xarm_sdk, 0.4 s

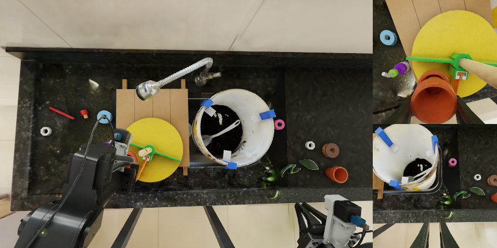R 287 -322 260, 57 -1 -82, -1 -100 1, 16. L 394 129 190, 24 -8 -97, -27 -96 1, 59. Camera 459 -10 692, 8 -7 -99, -1 -100 6
right.set_servo_cartesian([287.2, -322.4, 260.4, 179.4, -34.7, 0.0])
right.set_gripper_position(152)
left.set_servo_cartesian([393.9, 128.9, 189.6, 179.5, -14.8, -15.4])
left.set_gripper_position(545)

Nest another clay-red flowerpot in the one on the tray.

right.set_servo_cartesian([287.0, -322.3, 260.5, 179.4, -34.7, 0.0])
right.set_gripper_position(153)
left.set_servo_cartesian([394.4, 129.0, 175.5, 179.5, -14.7, -15.3])
left.set_gripper_position(168)
